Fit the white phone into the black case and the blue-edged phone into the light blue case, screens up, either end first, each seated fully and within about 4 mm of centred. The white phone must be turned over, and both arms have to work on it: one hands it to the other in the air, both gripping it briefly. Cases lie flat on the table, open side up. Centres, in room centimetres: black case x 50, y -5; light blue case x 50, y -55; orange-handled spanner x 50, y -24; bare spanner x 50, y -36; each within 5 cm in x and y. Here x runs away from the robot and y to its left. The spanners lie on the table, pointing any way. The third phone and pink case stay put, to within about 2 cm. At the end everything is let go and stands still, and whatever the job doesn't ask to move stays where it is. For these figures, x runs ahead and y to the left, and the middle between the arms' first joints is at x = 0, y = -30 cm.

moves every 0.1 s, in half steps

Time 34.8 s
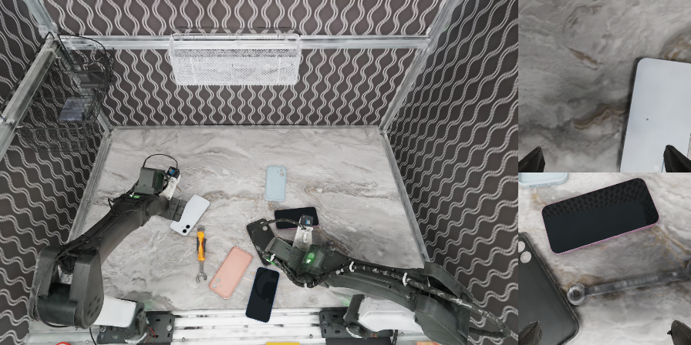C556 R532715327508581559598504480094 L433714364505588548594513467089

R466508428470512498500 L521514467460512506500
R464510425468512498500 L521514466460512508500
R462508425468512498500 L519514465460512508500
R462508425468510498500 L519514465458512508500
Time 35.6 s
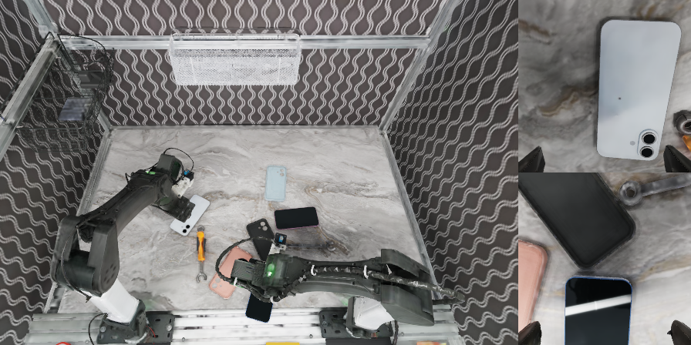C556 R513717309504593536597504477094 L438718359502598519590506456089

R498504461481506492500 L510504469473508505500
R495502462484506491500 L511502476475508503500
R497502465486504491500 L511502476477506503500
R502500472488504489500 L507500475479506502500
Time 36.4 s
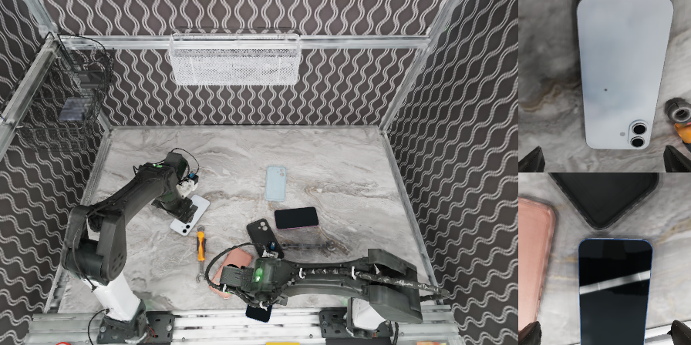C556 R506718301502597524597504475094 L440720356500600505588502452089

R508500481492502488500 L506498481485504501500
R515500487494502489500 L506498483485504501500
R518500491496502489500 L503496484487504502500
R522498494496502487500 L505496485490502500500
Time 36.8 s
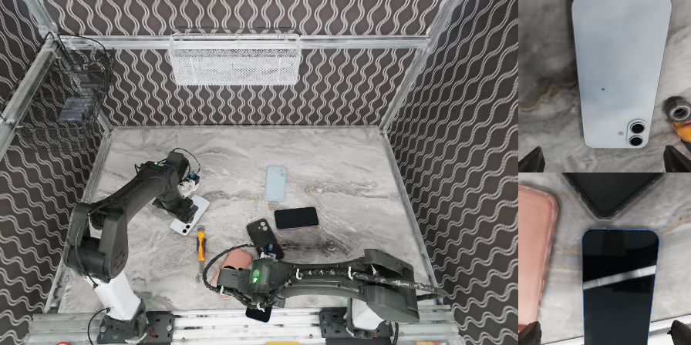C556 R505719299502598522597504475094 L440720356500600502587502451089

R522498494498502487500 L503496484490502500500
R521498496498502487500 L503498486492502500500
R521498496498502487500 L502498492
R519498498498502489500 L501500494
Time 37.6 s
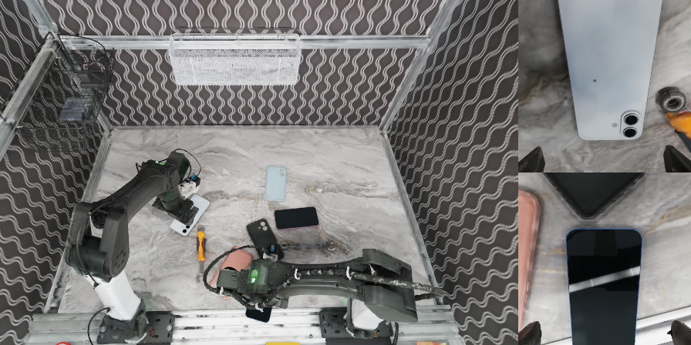C556 R508718299508597521596498474094 L440719354499600498587500450089

hold
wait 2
R496516501
R495532503498500502500
R495538503
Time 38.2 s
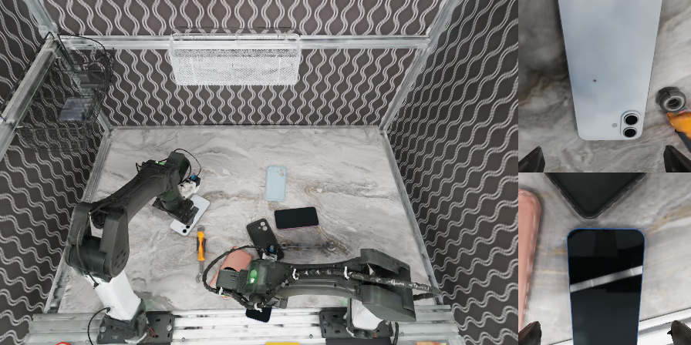C556 R507720299508597521596498474094 L440719354499600498587500450089

R498542502
R500540498
R500536498
R500534498
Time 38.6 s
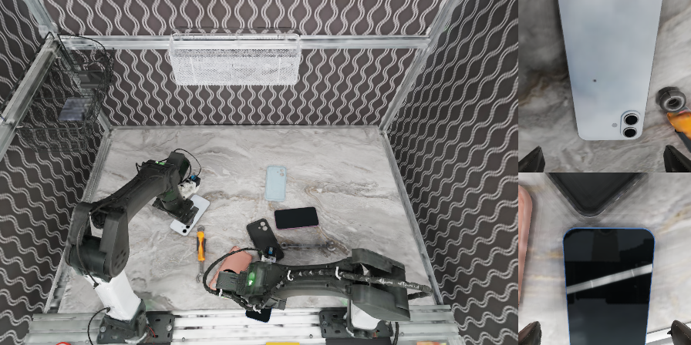C556 R507724299508597521596498474094 L440719354499600498587500450089

R500532498
R502532498
R504532499
R505526497
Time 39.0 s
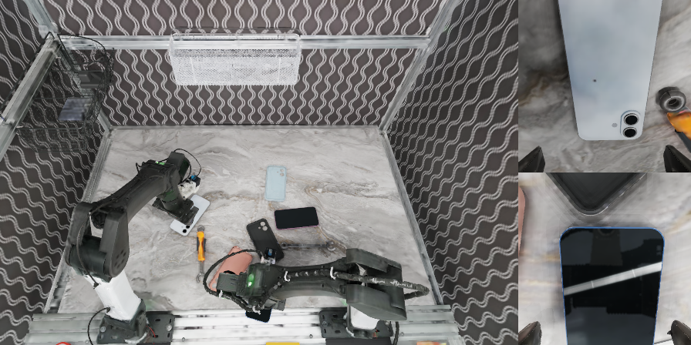C556 R507727299507598521596498474094 L440719354499600498587500450089

R505520497
R504516499
R505514497
R507514497
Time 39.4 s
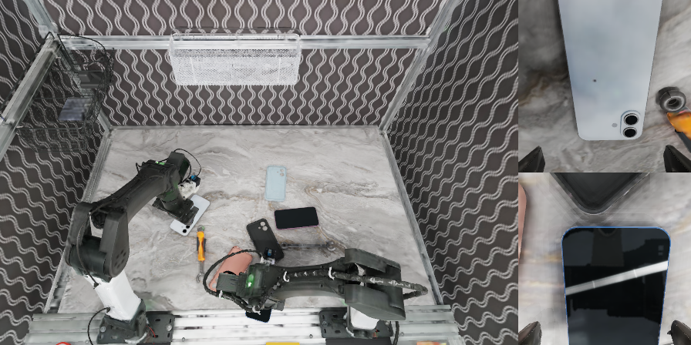C556 R506728299507598521596499474094 L440719354499600498587500450089

R509514498
R507512497
R504506499
hold
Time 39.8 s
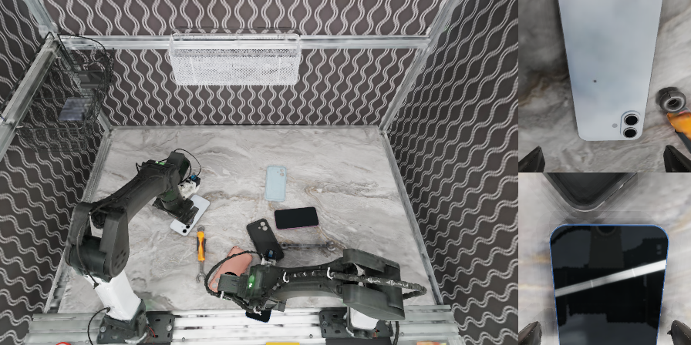C556 R507729298507598520596498474094 L440719354499600498587500450089

hold
hold
hold
hold
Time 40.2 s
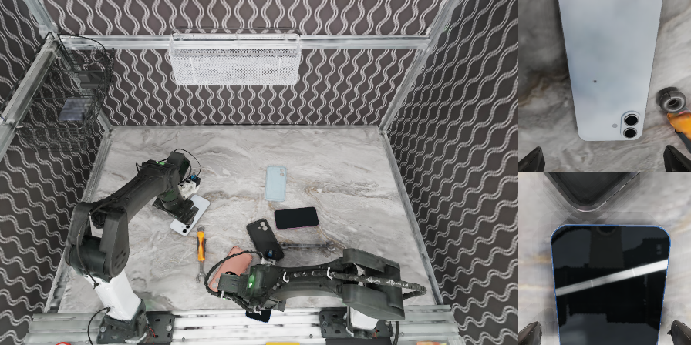C556 R507729298507598520597498474094 L440719354499600498587500450089

hold
R500500500500502500465
R500500500500502500465
R500500500500502500481
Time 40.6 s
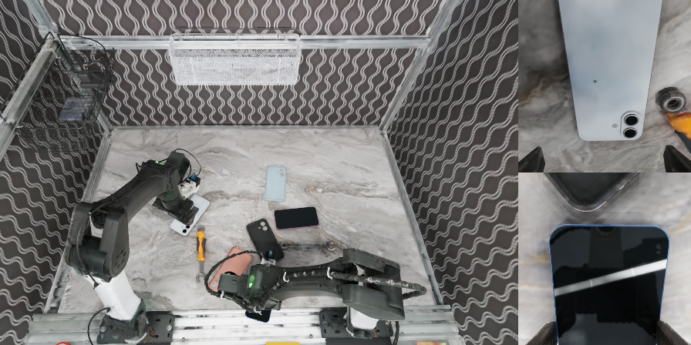C556 R507729298507598520597498474071 L440719354499600498587500450089

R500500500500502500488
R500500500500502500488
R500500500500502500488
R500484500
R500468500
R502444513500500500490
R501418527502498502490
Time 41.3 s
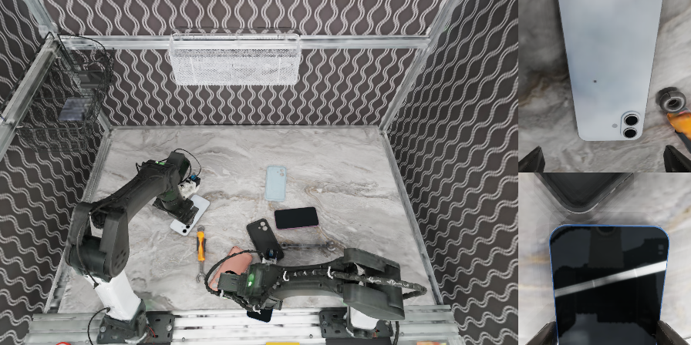C556 R508729298509598519596496474071 L440719354499600498587500450089

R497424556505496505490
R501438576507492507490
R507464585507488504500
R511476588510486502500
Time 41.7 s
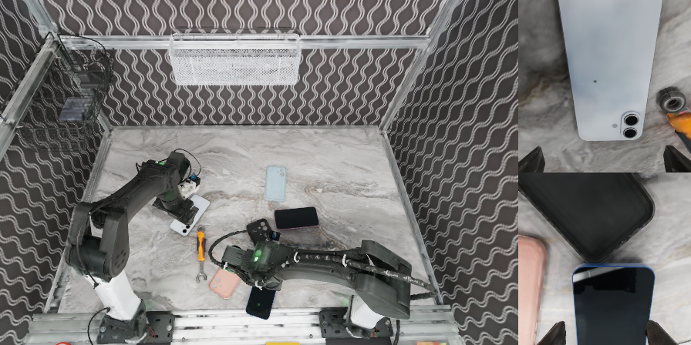C556 R510721310507598519596498471059 L440719354499600498587500450089

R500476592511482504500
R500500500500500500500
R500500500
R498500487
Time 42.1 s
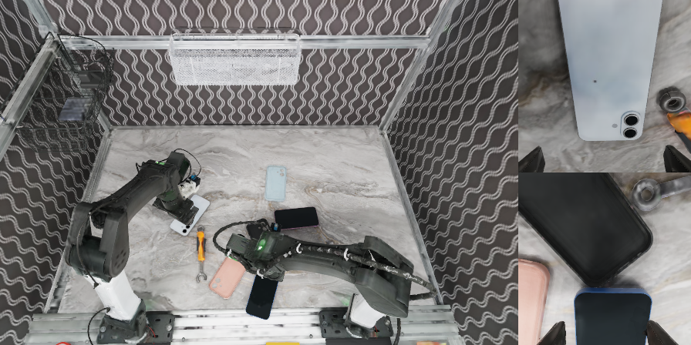C556 R511721314507598519596498473059 L440719354499600498587500450089

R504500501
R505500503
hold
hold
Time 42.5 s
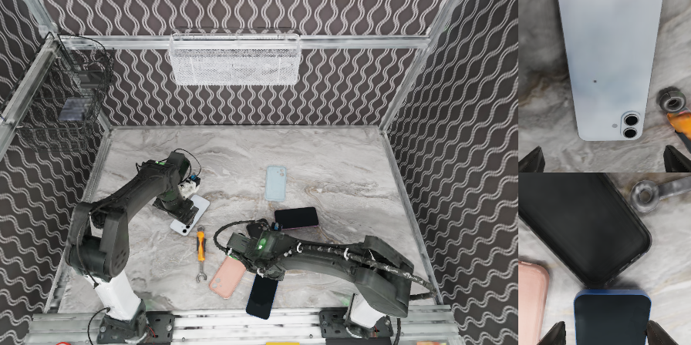C556 R511721314507598519596498472059 L440719354499600498587500450089

R499498475500500498511
R495496456502500498511
R496496458502500498507
R494494458502500498520
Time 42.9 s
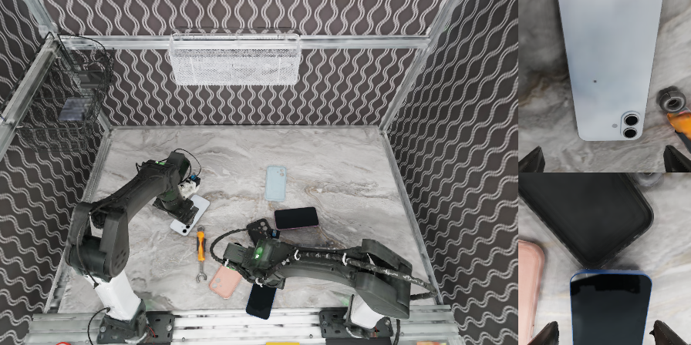C556 R510721309508598519596497474074 L440719354499600498587500450089

R497490467504504499520
R496488469504504499511
R496488471
R496488479506504501500
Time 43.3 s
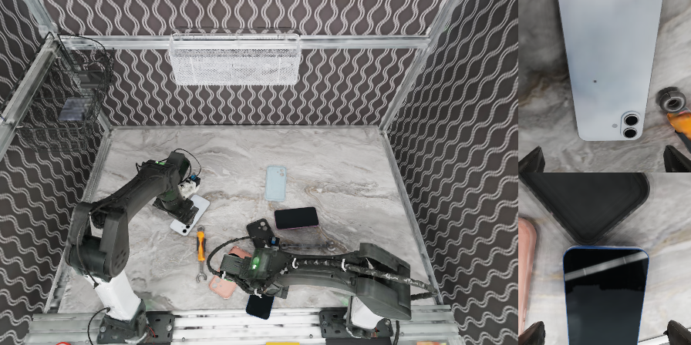C556 R509721304509598518596496473088 L440719354499600498587500450089

R497488483506504501500
R495486485506502501500
R497486485
R495486487506502501500
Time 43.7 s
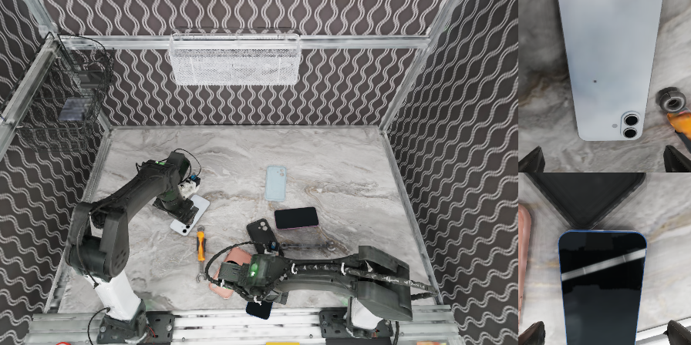C556 R509721301510598518596496472088 L440719354499600498587500450089

R495486493506502501500
R495486497506502501500
R496486501506502501500
R495486503505500503500
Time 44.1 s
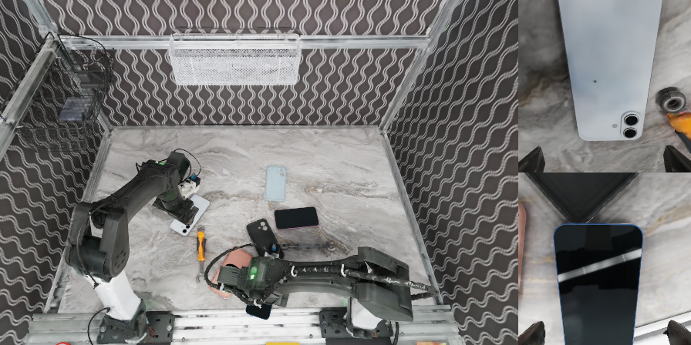C556 R509721299510598518596496471088 L440719354499600498587500450089

R493486505505500503500
R493486505505498503500
R493486505505498503500
R493488503
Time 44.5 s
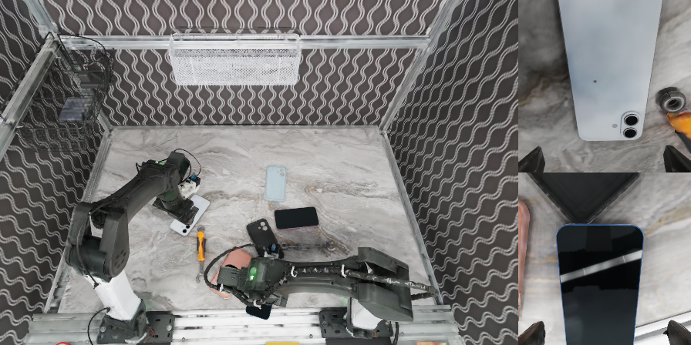C556 R509720300510598520596496471088 L440719354499600498587500450089

R495490503
R498494502
R500496502
hold
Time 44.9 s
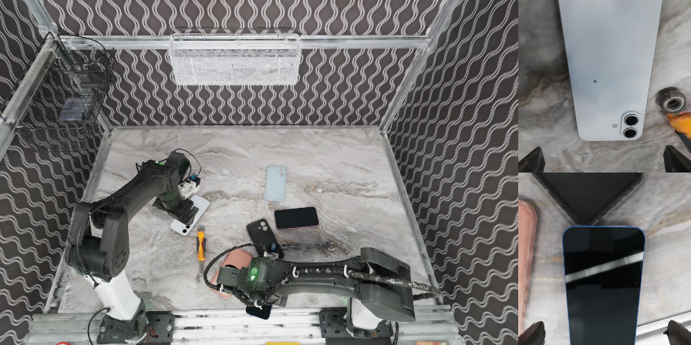C556 R508719300509597521596497471088 L440719354499600498587500450089

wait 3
R498516502504502501500
R497528504508502502500
R497534504507504504500
R500542502506502501500
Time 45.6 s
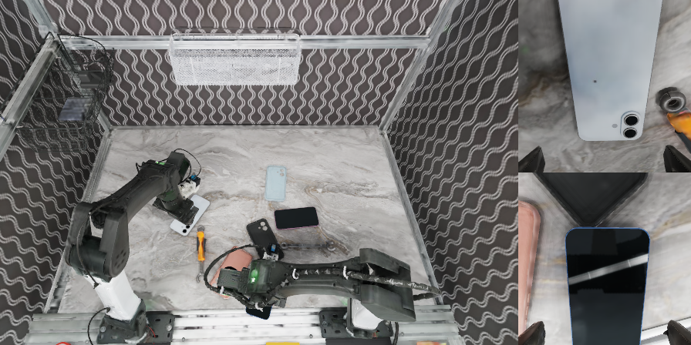C556 R508721300507597524596500471088 L440719354499600498587500450089

R500540502
R498540502
R502542502
R504540501
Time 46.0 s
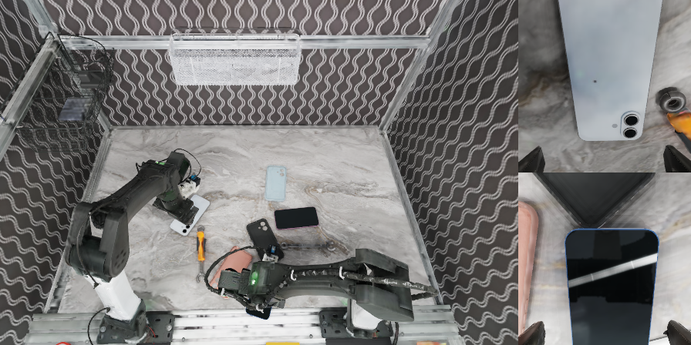C556 R507724301506597525595502470088 L440719354499600498587500450089

R504538501
R504538501
R506534501
R508530500
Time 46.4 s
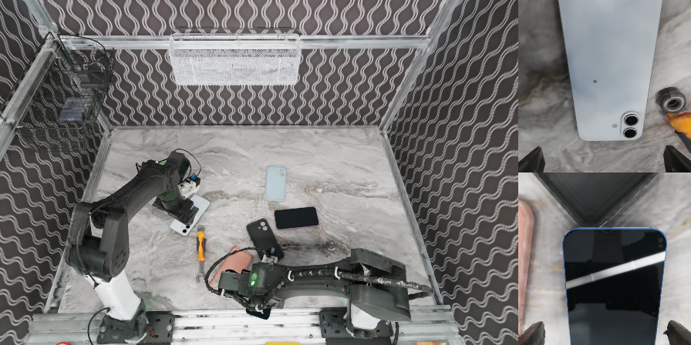C556 R507726301506597525595502470088 L440719354499600498587500450089

R506524499
R508524500
R508524500
R508524500
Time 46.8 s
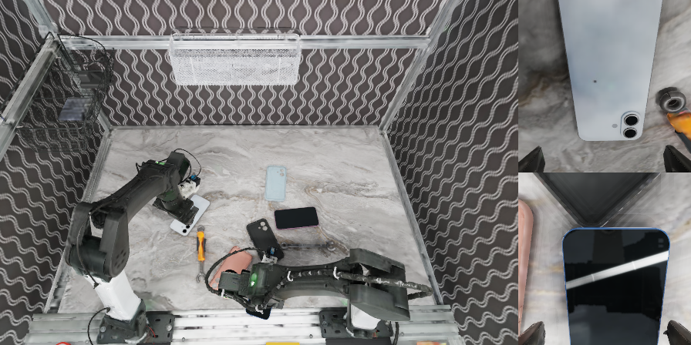C556 R507726301505597525595502470088 L440719354499600498587500450089

R509520498
R504510499
hold
hold
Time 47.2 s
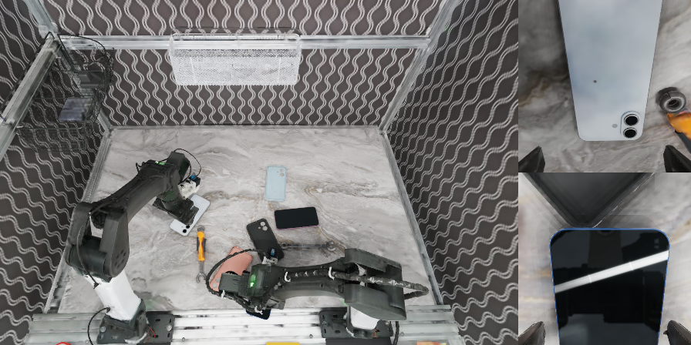C556 R508729301507597525596500470088 L440719354499600498587500450089

hold
hold
hold
R502500500500500500470
R502500500500500500470
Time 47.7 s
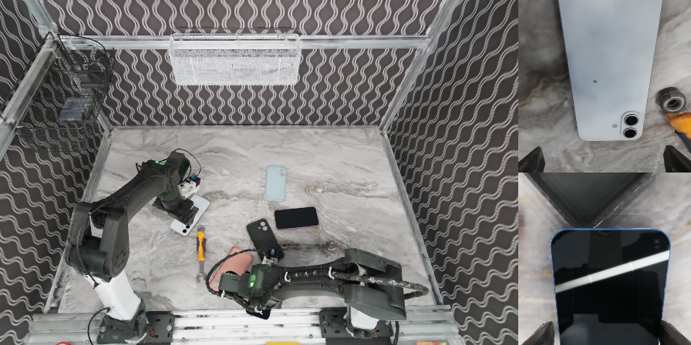C556 R508729301507597525596500470073 L440719354499600498587500450089

R502500500500500500483
R500500500500500500488
R500500500500500500488
R500500500500500500488
R500484500
R500466500
R502444523
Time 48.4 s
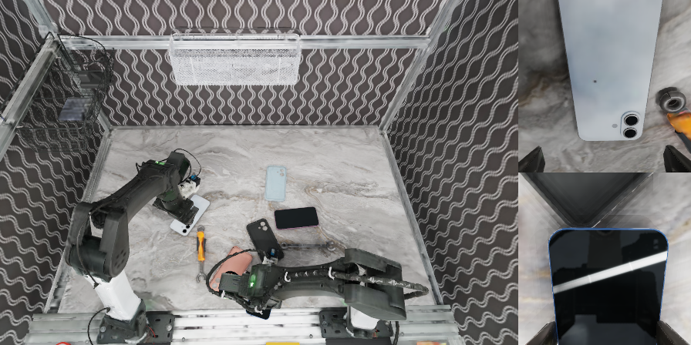C556 R509728301509597525596499470071 L440719354499600498587500450089

R503422546502498502490
R498426571503494507490
R501440586505490507490
R504460591505484503490
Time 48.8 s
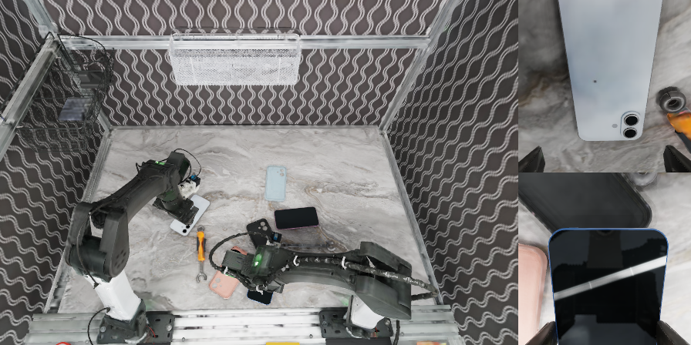C556 R510722311508597525595500469071 L440719354499600498587500450089

R499472567505484503490
R488470571507482507490
R481468582508482510490
R478468598510484512490
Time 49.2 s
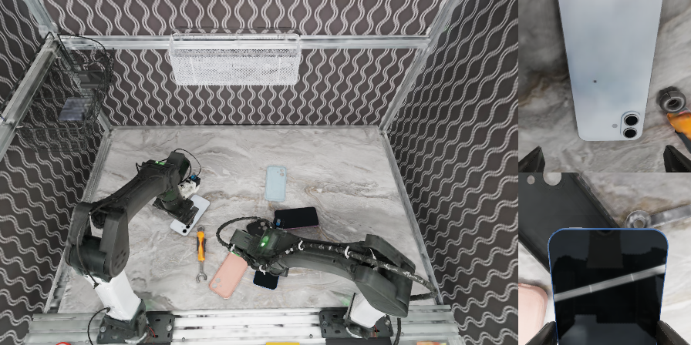C556 R513721319509596525596498473071 L440719354499600498587500450089

R477470581508486512490
R476476579508484510490
R477476583506482509490
R478474598508484512490
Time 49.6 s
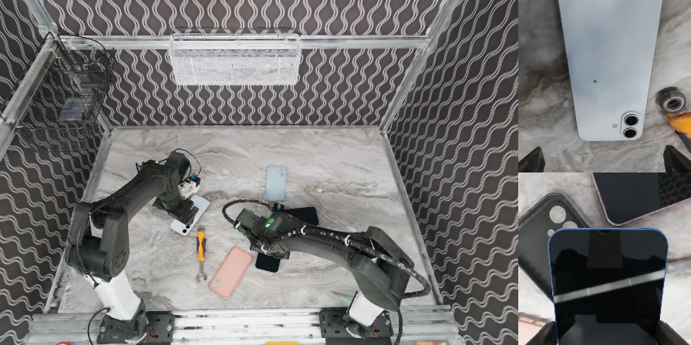C556 R514720331507596527597499476071 L440719354499600498587500450089

R477474583507486514490
R474474580507484514490
R471474584507482514490
R470472598507482516490
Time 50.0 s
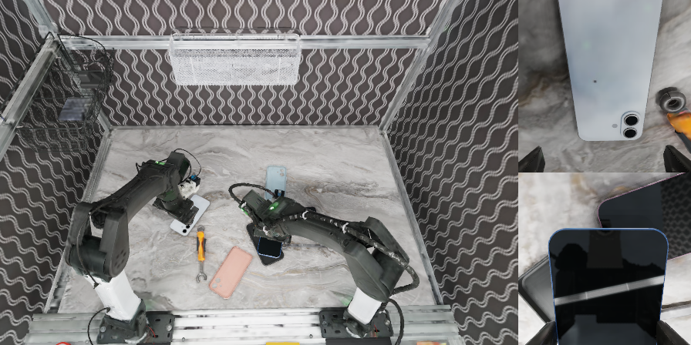C556 R515719342506596528598500479071 L440719354499600498587500450089

R473472584507486516490
R473470584509484516490
R470470588509482516490
R471470602509482516490
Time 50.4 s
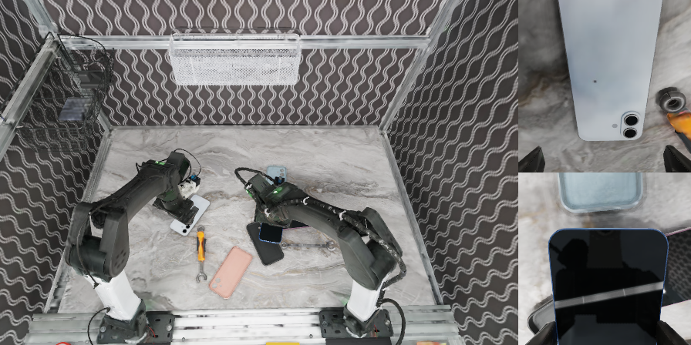C556 R516719353504596528598502482071 L440719354499600498587500450089

R472470588511486516490
R474468589511486515490
R474468591511484515490
R472466607511484516490
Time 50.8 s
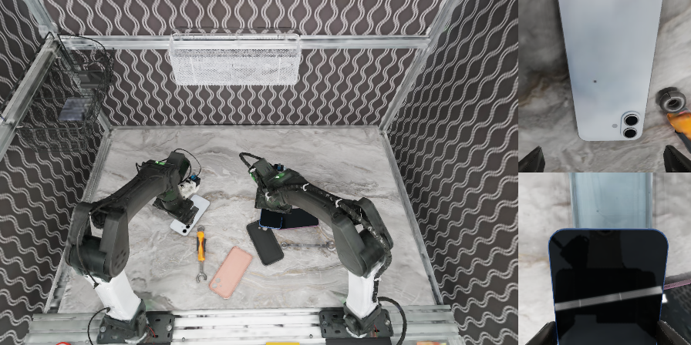C556 R516719367500595530599504486071 L440719354499600498587500450089

R480468588511486515490
R481472582509486514490
R477474573509484514490
R472474578509486514490
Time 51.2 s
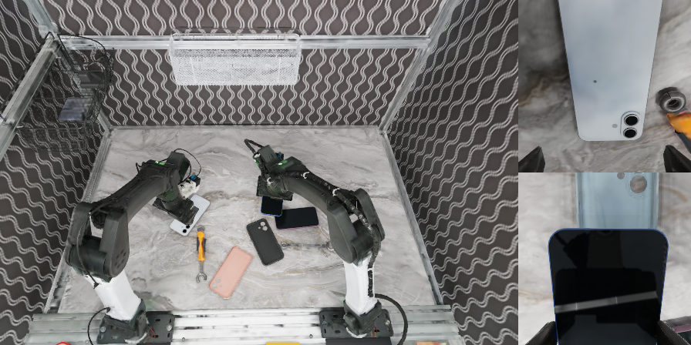C556 R517719378498595531599506489071 L440719354499600498587500450089

R479474571509488514490
R479472561509488514490
R480478547510490512490
R478482536510490512490
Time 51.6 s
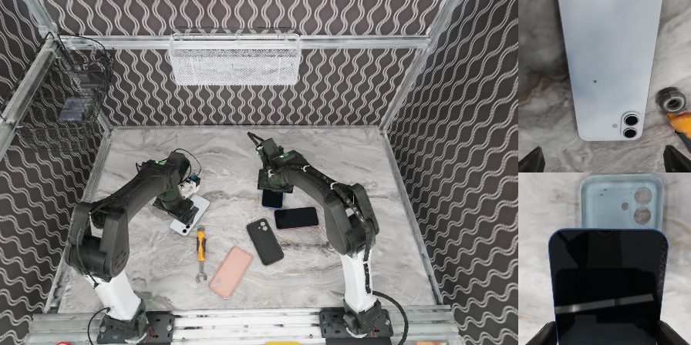C556 R517720384497595531599507491071 L440719354499600498587500450089

R477486532510492512490
R475486534509492514490
R476488536511494515490
R478490538511494515490
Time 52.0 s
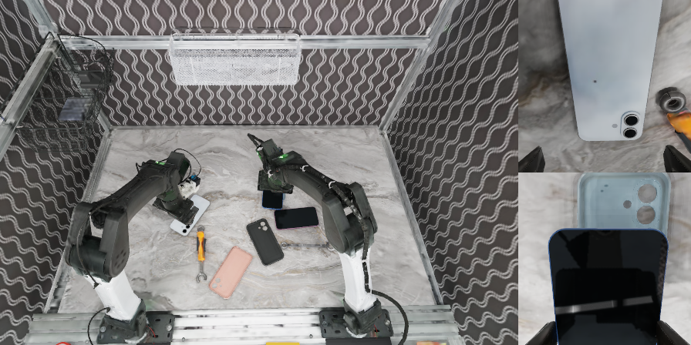C556 R517722384496595530600506492071 L440719354499600498587500450089

R476486538511494515490
R477482534512494513490
R478478530512496513490
R476474530512496513490
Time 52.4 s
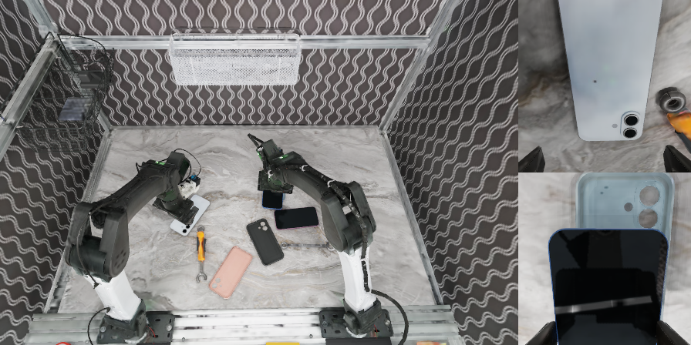C556 R517724385496595530600506493071 L440719354499600498587500450089

R476474530512496513490
R478474530512496513490
R478474526512496513490
R483478523510496510490
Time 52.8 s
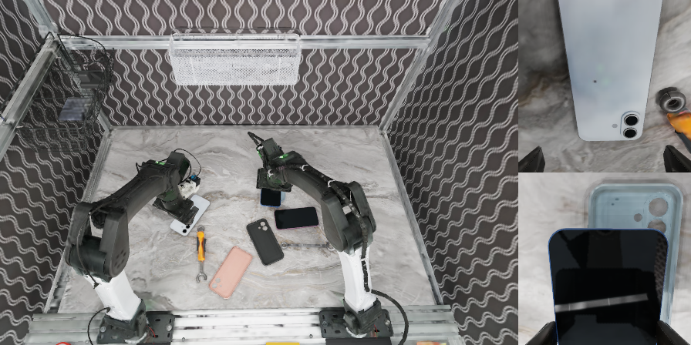C556 R515723387492594533599510494071 L440719354499600498587500450089

R489482516507498507490
R494486509
R497490504
R500496500
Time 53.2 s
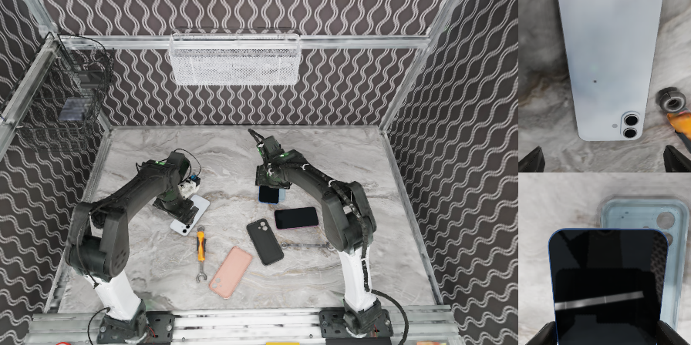C556 R514721389490593535599513495071 L440719354499600498587500450089

R502498498
R502498498
R502498498
R502498498
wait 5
R507496516502502498490
R511492535502504498490
R514492550504504499490
R513500556
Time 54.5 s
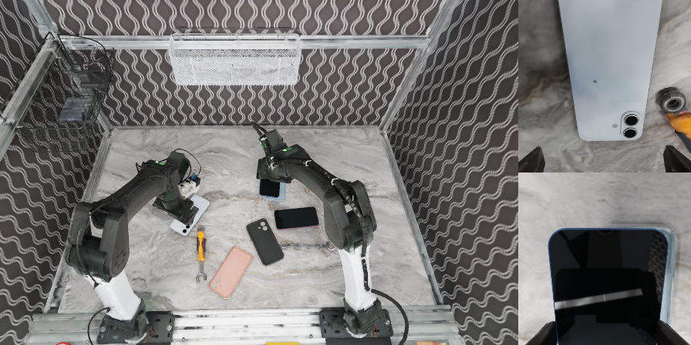C556 R515717395488591539599515494071 L440719354499600498587500450089

R512522531495502495490
R511538516491500494490
R508542510489498494490
R507534507491498494490
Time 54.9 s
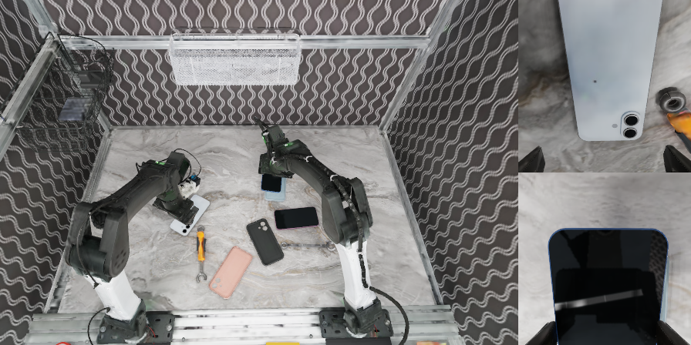C556 R517718400490592539599514493071 L440719354499600498587500450089

R505532507495498497490
R505534503495498497490
R502532500495498497490
R504536499495498497490
